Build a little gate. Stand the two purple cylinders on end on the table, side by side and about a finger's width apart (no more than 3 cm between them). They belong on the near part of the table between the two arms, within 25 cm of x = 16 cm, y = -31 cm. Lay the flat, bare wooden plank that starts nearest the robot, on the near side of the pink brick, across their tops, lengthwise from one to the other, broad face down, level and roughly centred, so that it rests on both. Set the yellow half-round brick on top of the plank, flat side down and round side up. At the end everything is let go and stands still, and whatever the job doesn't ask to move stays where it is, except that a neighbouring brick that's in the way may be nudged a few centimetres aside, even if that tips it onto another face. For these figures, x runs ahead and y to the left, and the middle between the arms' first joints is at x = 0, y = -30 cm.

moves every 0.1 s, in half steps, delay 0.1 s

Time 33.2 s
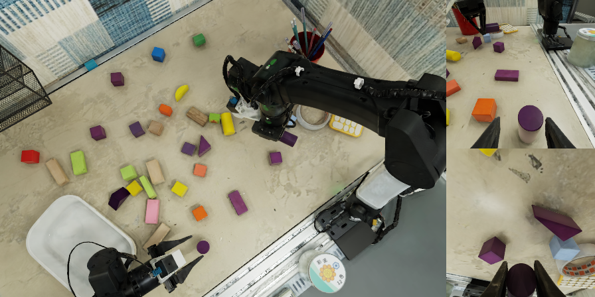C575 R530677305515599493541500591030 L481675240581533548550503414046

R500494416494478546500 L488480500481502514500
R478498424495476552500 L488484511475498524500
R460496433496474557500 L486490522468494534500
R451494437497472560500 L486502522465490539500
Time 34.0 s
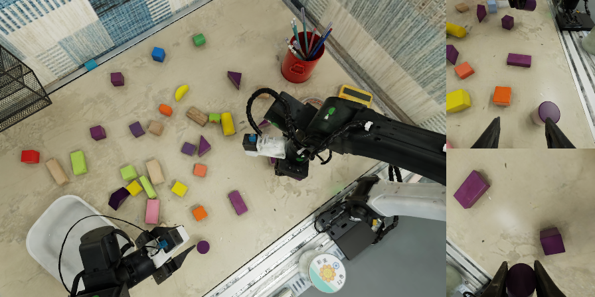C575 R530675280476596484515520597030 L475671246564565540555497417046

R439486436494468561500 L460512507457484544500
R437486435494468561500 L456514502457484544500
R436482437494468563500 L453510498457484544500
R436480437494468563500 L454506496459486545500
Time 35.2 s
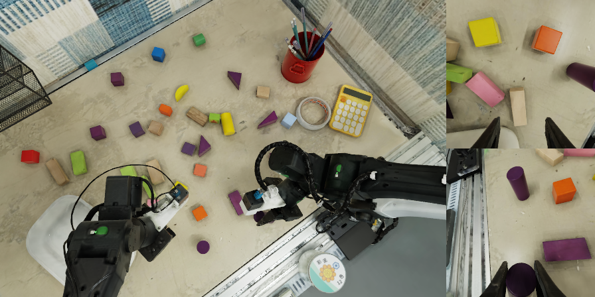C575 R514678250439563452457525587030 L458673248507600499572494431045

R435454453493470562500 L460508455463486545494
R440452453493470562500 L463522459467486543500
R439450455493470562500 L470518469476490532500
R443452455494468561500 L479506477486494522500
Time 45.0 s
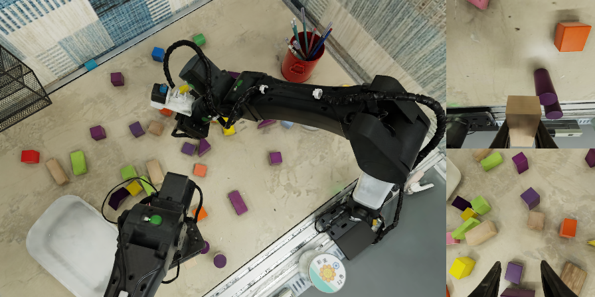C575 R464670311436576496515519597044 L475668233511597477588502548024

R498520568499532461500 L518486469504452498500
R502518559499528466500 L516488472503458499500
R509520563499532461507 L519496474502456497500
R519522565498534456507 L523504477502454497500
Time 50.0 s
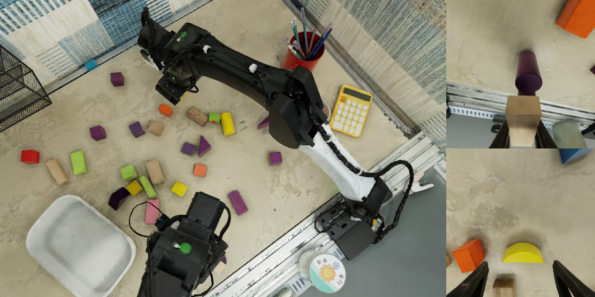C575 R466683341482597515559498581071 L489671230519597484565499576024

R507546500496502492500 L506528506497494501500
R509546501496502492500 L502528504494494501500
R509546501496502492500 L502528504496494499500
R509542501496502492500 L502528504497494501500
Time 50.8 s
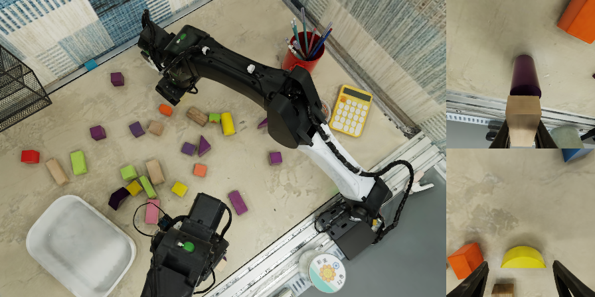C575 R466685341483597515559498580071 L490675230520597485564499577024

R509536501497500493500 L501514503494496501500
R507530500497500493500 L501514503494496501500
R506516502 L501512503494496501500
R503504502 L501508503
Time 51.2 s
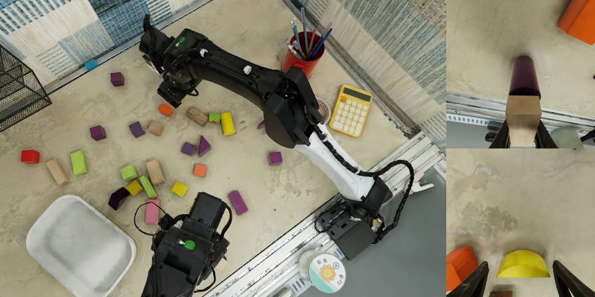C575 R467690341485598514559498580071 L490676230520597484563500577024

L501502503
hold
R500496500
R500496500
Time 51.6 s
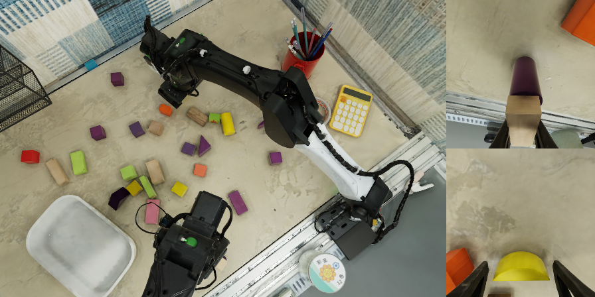C575 R467690341486598514560497580071 L490677230520597483563501578024

hold
hold
hold
hold
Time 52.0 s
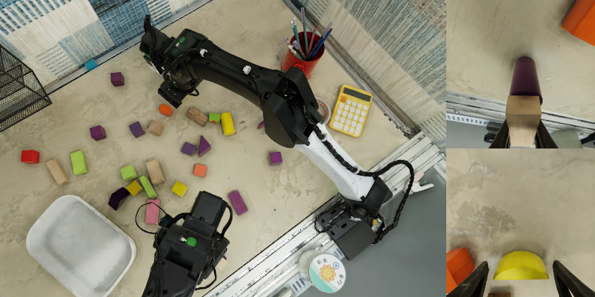C575 R467690341486598514560497580071 L490677230520597483562501578024

R500500500500500500495 L501500503500500500521
R500500500500500500495 L501500503500500500521
R500500500500500500494 L501498503502500501513
R500500500500500500494
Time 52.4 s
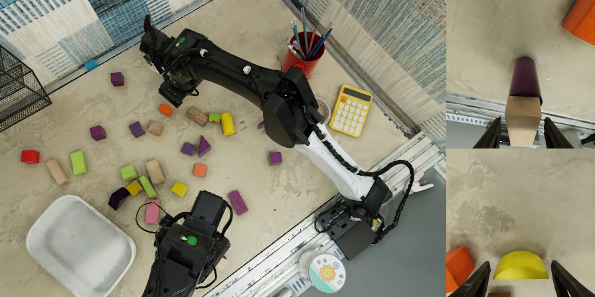C575 R467690341486598514560497580066 L490677230520597483562501578044

R498500499500500500494
R498500499500500500494
R500500500500500500494
R501502498500500500494
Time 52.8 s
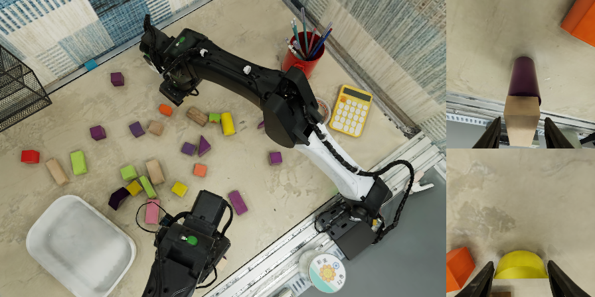C575 R467690341486598514560497580058 L490677231520597483562501578045

R501502498500500500494
R501502498500500500494
R501502498500500500494
R501502498500500500495
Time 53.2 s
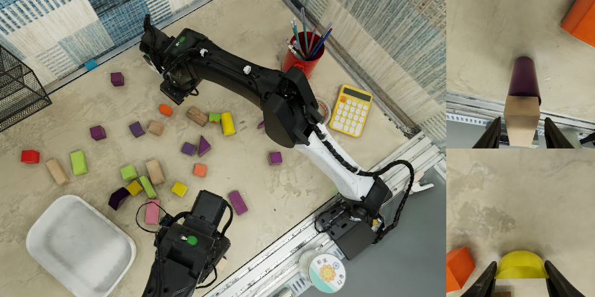C575 R467689341486598514560497580052 L490677231520597483562501578045

R501502498500500500495
R501482498502500504507 L496478502
R501460498503500507500 L492458504
R500430500506500509500 L472442510500492500510
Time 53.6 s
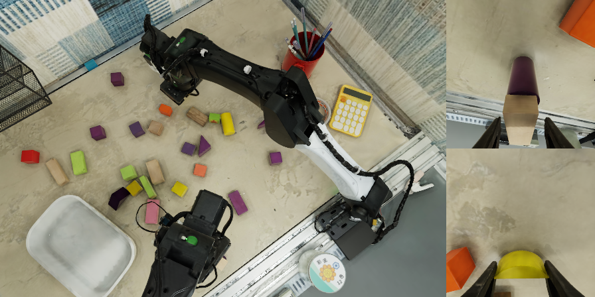C575 R467689341485598514560497580052 L491675232520597484562500578045

R498402499508500513500 L449436512498484499510
R498384482510492521500 L423456512494474501524
R494370465510486528500 L414476508493470500519
R488380463509484530500 L427492502492474502510
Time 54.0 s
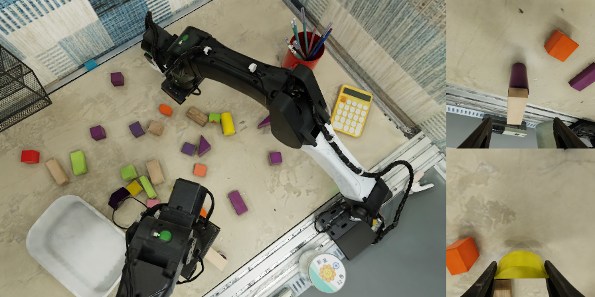C575 R470684339484598515559497581052 L483667237523597489552498585068

R475394455507478536500 L428494503494474501520
R470414437504470538500 L429492511496472499519
R473434428501468532500 L435492512498474499510
R472430422502464537500 L460494507498486499500
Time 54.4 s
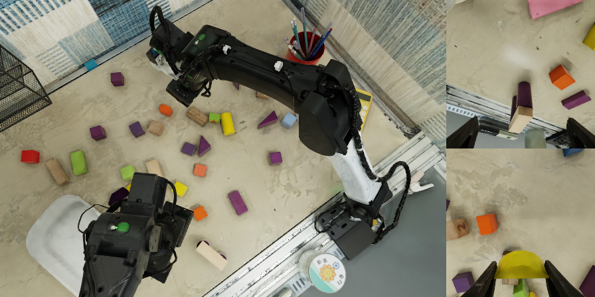C575 R472675332474596514552502585052 L471666239524597491536500593091

R473426420503462543500 L486498496
R480430432503468540500 L501500491
R478428431503466543500 L501500491
R479432426504464545500 L503502492
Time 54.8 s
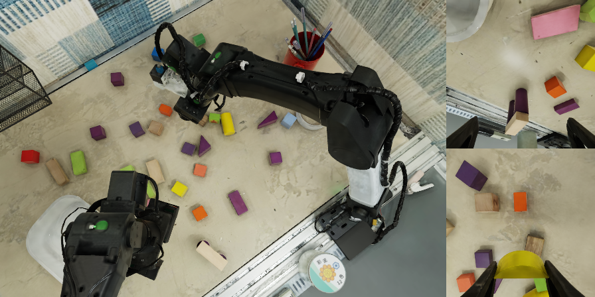C575 R474672320461592506537509592052 L467665241524597493530499595091

R485442428503466540500 L502502494
R488442423501464542500 L502502494
R487440422502462544500 L501502496
R491444427501466542500
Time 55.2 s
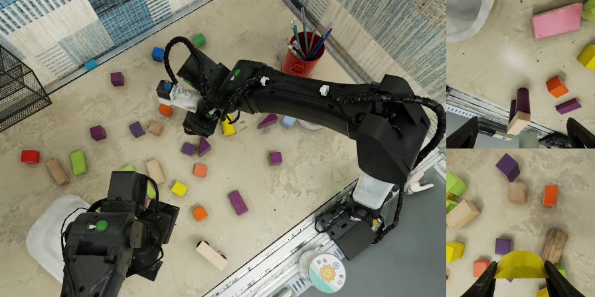C575 R477671308451587498522515596052 L467665240524597492532500595091

R491442422500464543500
R491442420501462546500
R493446424501464542500
R493444419501462542500
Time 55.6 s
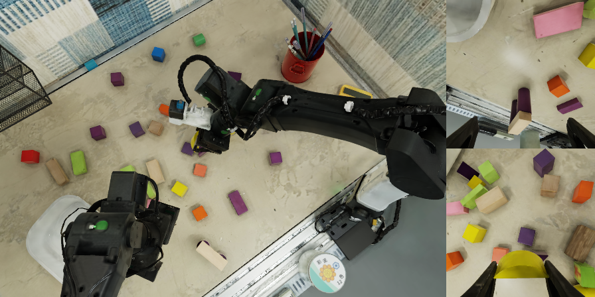C575 R482670296442581489507518598052 L467665240524597492532500595091

R495444416500460543500
R497448421500464540500
R502448417499462542500
R501446415499462545500
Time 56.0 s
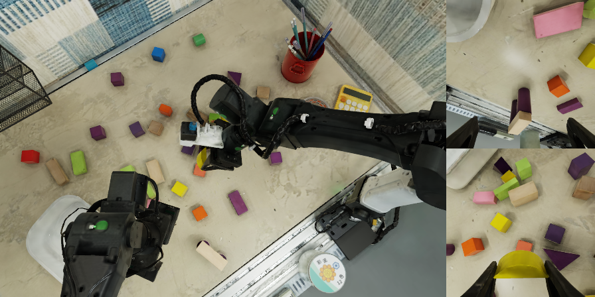C575 R485669285436573478490520598052 L467665240524597492532500595091

R501448422499464542500
R504448417499462542500
R504446414498460544500
R507450421498464539500
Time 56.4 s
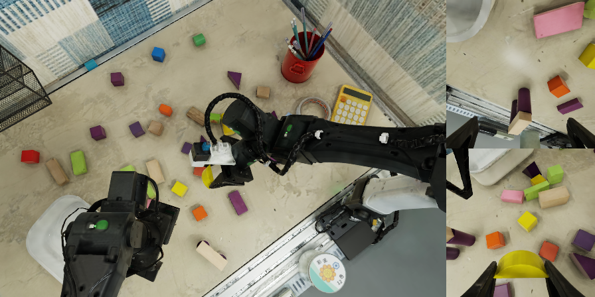C575 R489669273431565467473519594052 L467666240524597491532500595091

R512450417497462541500
R514448416498462544500
R516452422498464539500
R519450419497462541500
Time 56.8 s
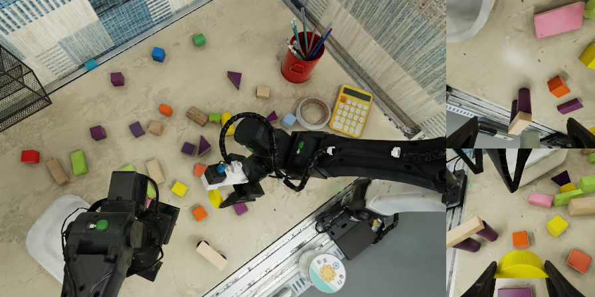C575 R494668261430556455457517589052 L467666240524597491532500595091

R524450420498460544500
R525454425498464539500
R528454425496464538500
R524452430496464538500
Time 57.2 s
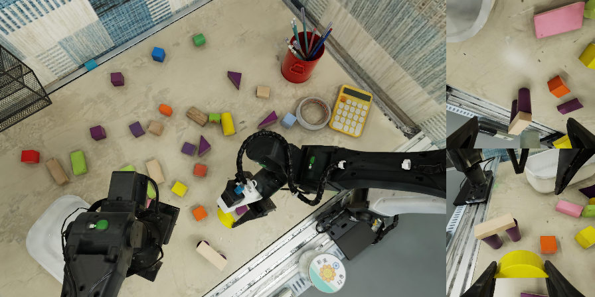C575 R499667251431547445443512581052 L467666240524597491532500595091

R527454434496466538500
R521456447495472533500
R514460454496474531500
R507464459497478527500
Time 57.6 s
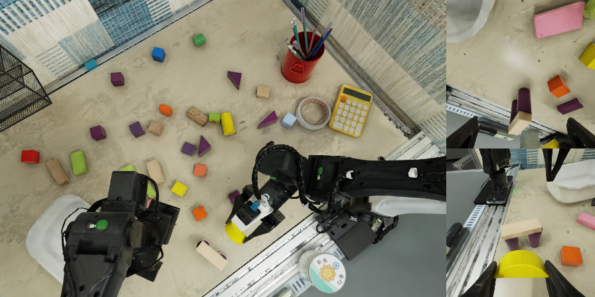C575 R503666244434541437434508575052 L467666240524597491532500595091

R506468461498478525500
R507472464497480522500
R506474468497482522500
R505476470497484519500
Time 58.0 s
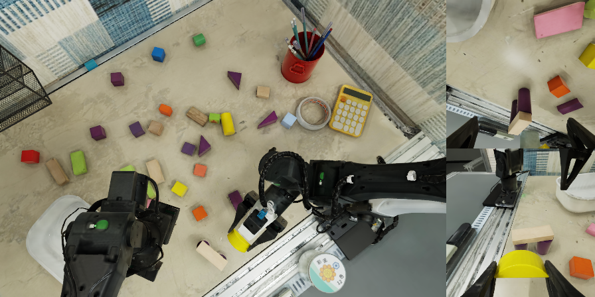C575 R505665239436536432428503570052 L467666240524597491532500595091

R504478472496484517500
R504478472496484517500
R504476476496486517500
R503478481496488514500
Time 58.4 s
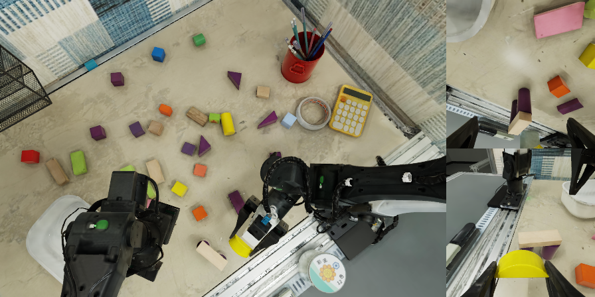C575 R506666237437534430425501567052 L467666240524597491532501595091

R500476486497490512500
R499476487496492509500
R500476488496492509500
R500478488496492509500
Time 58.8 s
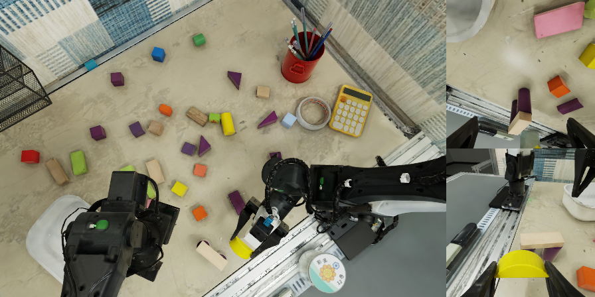C575 R506665236438532429425499566052 L467666240524597491532501595091

R499480490497492508500
R500484493497494505500
R498488496
R496490499
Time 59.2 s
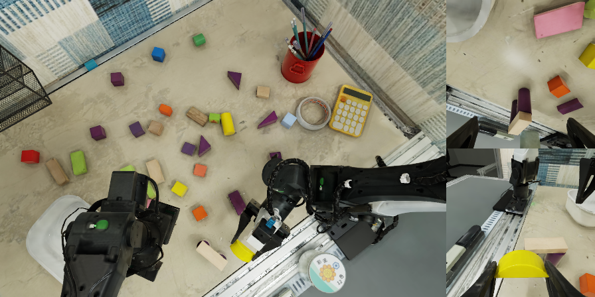C575 R506664235439530426423499563052 L467666240524597491532501595091

R494492501
R493494503
R496494502
R496498502
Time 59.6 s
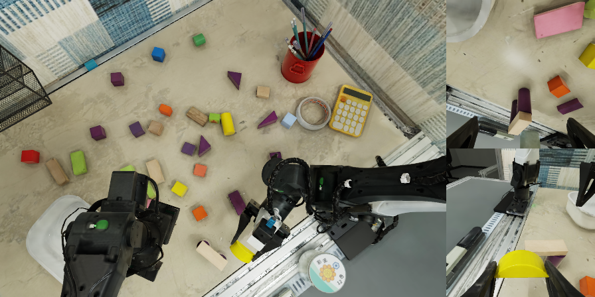C575 R506663235439529426422498563052 L467666240524597491532501595091

hold
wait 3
R470502495
R446504488
R446504488
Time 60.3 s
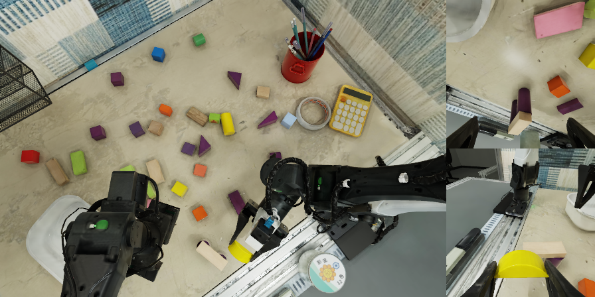C575 R503663233441529425421499562052 L467666240524597491532501595091

R445504493
R450504496503506502500
R448508495
R457508496
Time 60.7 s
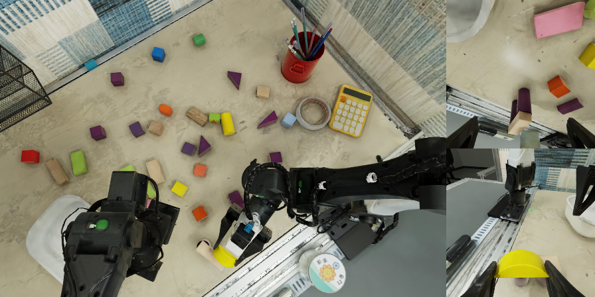C575 R495663232441529425421499561052 L467666240524597491532501595091

R466514497
R474518500
R478520500
R484520502502502501500
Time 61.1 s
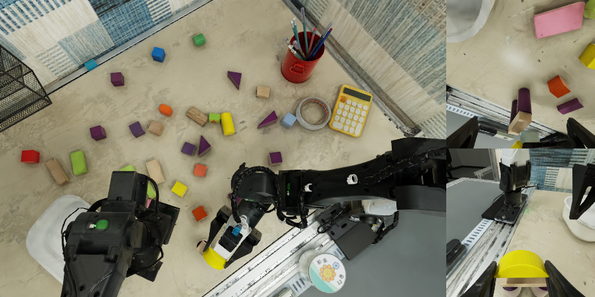C575 R491665231441529425421499562052 L467666240524597491532500595091

R490520501
R493518500
R496516499
R497518501
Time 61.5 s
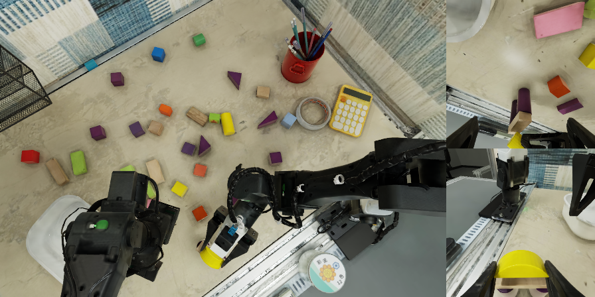C575 R490667231440529425421499562052 L467666240524597491532500595091

R500516500
R503516499
R503512499
R503512499
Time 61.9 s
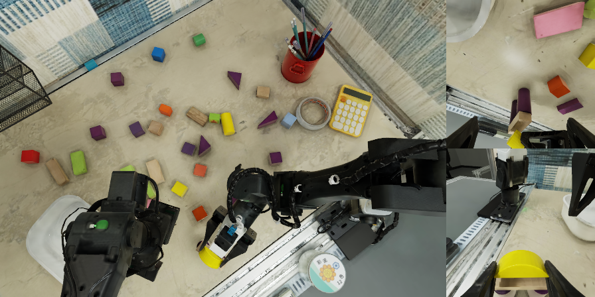C575 R489667231440528425422498562052 L467666240524597491532500595091

R504514501
R504514501
R504514501
R504512501
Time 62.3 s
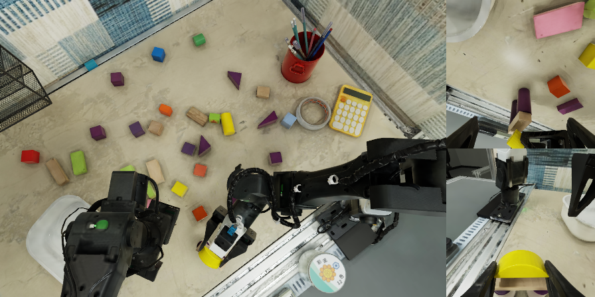C575 R489667231440528425422497562052 L467666240524597491532500595091

R504510501
R503506499
hold
hold
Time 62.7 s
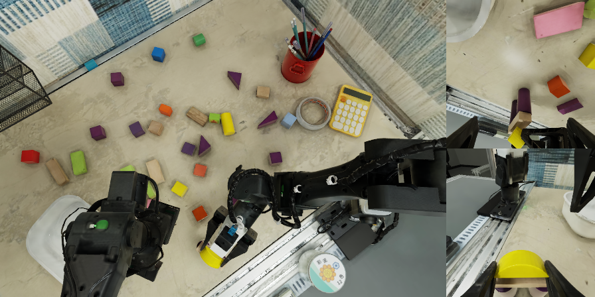C575 R490669231440529426422498562052 L467666240524597491532500595091

hold
hold
R500500500500500500523
R500498500500500500523
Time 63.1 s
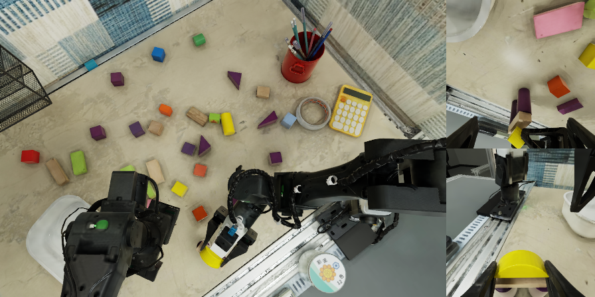C575 R490669231440529426422498562060 L467666240524597491532500595091

R500496500500500500514
R500494500
R508480510
R517466521
